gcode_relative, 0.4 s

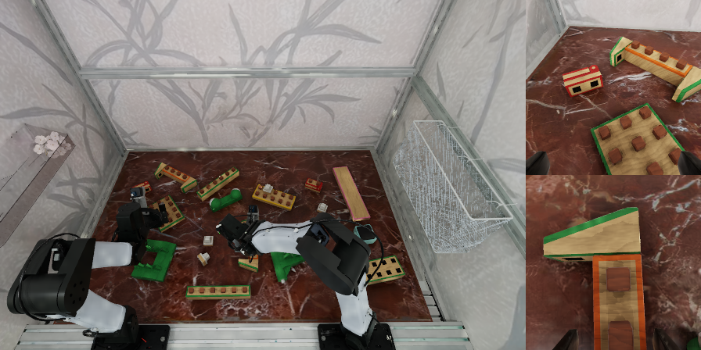R 291 -21 31, 52 -3 -86, -5 -100 0, 53. L 384 340 94, 89 19 -43, 19 -98 -4, 93. Camera -130 -57 876, 64 0 -77, 0 -100 -1

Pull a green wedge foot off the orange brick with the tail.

T1 G91 G1 X0.8 Y-0.2 Z-3.3 A0.0 B0.0 C0.0 S51.9
